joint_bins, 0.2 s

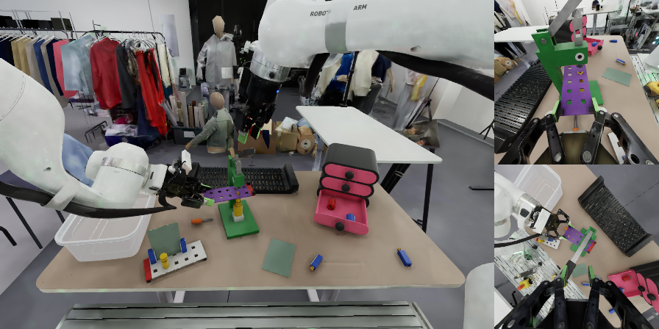R joints 72 -7 -30 -102 1 112 -6, 448 -11 350, 14 23 -96, 75 -66 -5, 45. L joints -54 -5 34 -143 -93 137 133, 473 112 123, 24 -84 -49, -96 -27 0, 71. Camera -118 11 589, 86 -3 -50, -2 -100 2

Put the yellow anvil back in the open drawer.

124 133 116 128 149 131 99 139 128 124 127 128 132 130 123 93
